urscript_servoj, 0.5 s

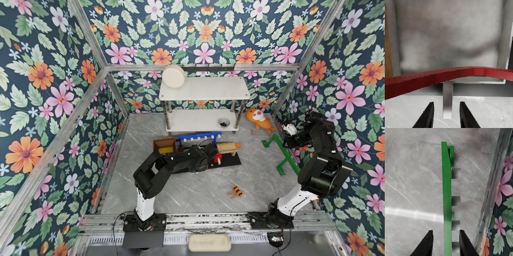R joints -28 99 89 -69 -10 -35, 335 -450 176, 24 5 -97, 15 -99 -2, 32. L joints -49 108 71 -44 -12 -56, 271 49 47, 26 4 -97, 14 -99 -1, 32. Camera -125 84 908, 63 -1 -78, -2 -100 0
servoj([-0.4807, 1.7212, 1.5604, -1.2003, -0.1809, -0.6121]) # right
rq_move(169) # right
servoj([-0.8559, 1.8887, 1.2418, -0.7733, -0.2172, -0.9855]) # left
rq_move(168) # left

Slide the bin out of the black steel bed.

rq_move(168) # right
servoj([-0.8395, 1.9115, 1.2160, -0.7117, -0.2066, -0.9578]) # left
rq_move(165) # left
